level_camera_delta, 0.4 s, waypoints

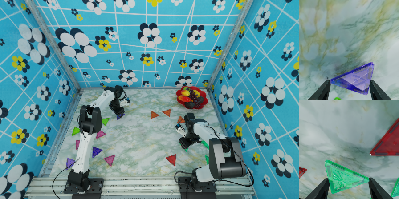R 236 858 336, 0 100 -2, 84 1 55, 62. L -240 877 580, -1 100 -3, 70 -1 -72, 62. Camera 898, 0 77 64, 100 0 0

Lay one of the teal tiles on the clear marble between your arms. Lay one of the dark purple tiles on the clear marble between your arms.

R440490500501515500488 L525465495505482498488
